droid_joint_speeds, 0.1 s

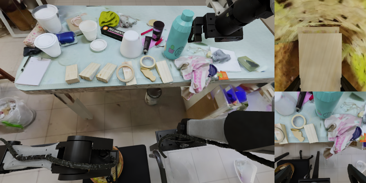R joints -13 77 97 -85 -5 -11, 270 -357 298, 43 -1 -90, -2 -100 0, 93. L joints -96 158 48 24 8 59, -52 60 -270, -15 -6 -99, -41 91 1, 57. Camera -43 -80 580, 45 -10 -89, -12 -99 6

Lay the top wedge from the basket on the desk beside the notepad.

[0.00, 0.00, 0.00, 0.00, 0.00, 0.00, 0.00, 0.01, -1.02, -0.44, -0.54, -0.01, -0.10, 0.55]
